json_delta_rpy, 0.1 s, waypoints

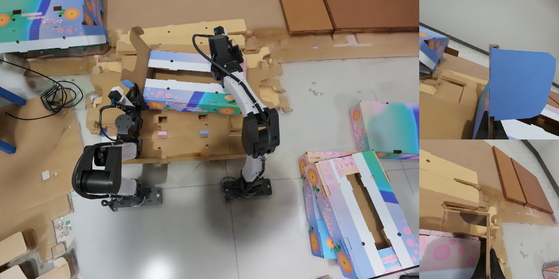R 509 -209 264, 77 -46 -45, -14 -80 58, 3. L 388 192 232, 98 -7 16, -13 -90 41, 3. Camera -151 -29 1017, 36 -6 -93, -8 -100 3

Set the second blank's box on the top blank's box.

{"right": {"position": {"x": 5.2, "y": 13.6, "z": -2.0}, "rotation": {"roll": -4.5, "pitch": -0.2, "yaw": -0.5}, "grip": 0.00}, "left": {"position": {"x": -0.1, "y": -0.1, "z": 0.7}, "rotation": {"roll": 0.4, "pitch": 0.0, "yaw": 0.0}, "grip": 0.00}}
